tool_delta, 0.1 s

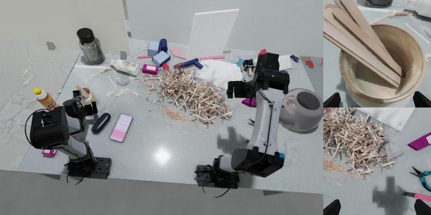R 338 629 448, 1 89 46, 100 0 -3, 95. L -417 880 546, -10 51 86, 99 -2 12, 95. Camera 940, 1 86 51, 100 -1 0

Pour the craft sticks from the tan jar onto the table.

L522506525494508505500
